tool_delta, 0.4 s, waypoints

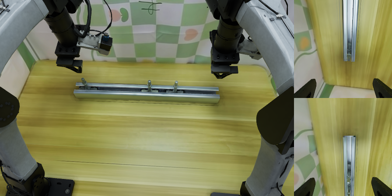R 206 490 409, 12 98 13, -9 14 -99, 91. L -218 486 436, 3 99 11, -7 11 -99, 92. Camera 695, -2 86 51, 100 3 0

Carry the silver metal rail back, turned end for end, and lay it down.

R505497492503500498501 L497495494501500499499
